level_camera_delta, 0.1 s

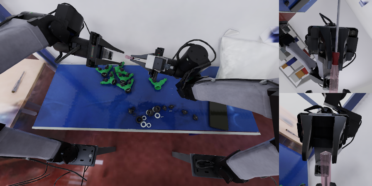R -29 295 271, -97 -16 18, 24 -64 73, 10. L -78 278 261, 96 22 -16, 27 -60 75, 34. Camera 548, -3 90 43, 100 4 0

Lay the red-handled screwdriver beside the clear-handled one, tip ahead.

R500500500500500500494 L509494502506497501501
